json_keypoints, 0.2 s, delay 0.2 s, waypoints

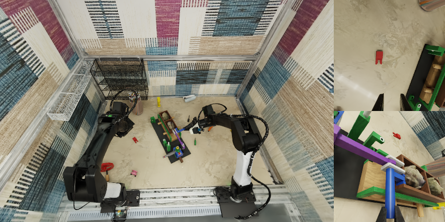R 375 -74 91, -3 92 -40, 67 32 67, 11. L 323 274 188, 39 -4 -92, 64 -70 31, 20. Camera -111 61 889, 62 -2 -78, -3 -100 0
{"right": {"points": [379.2, -184.0, 138.4, 365.0, -78.9, 80.1, 385.6, -69.2, 100.9]}, "left": {"points": [276.2, 278.9, 298.5, 335.8, 259.7, 194.3, 310.0, 287.9, 182.0]}}

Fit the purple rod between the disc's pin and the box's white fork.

{"right": {"points": [376.0, -187.6, 137.1, 364.0, -81.0, 82.3, 378.4, -74.8, 94.8]}, "left": {"points": [276.0, 279.4, 298.3, 335.2, 260.4, 193.7, 309.1, 288.9, 181.6]}}
